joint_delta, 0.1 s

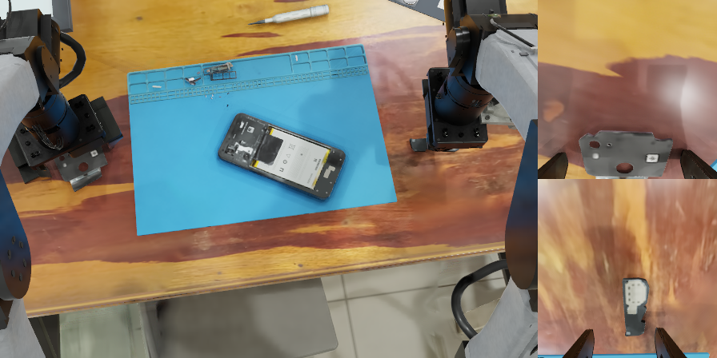R joints -7 109 73 -50 0 90, 351 -275 35, 7 0 -100, -99 13 -7, 49. L joints -1 123 87 -55 0 -21, 395 226 10, -1 0 -100, 35 -94 0, 91. Camera 15 -6 838, 35 -3 -94, -14 -99 -2

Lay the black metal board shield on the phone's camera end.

R505524506497501500499 L498500493499500498497
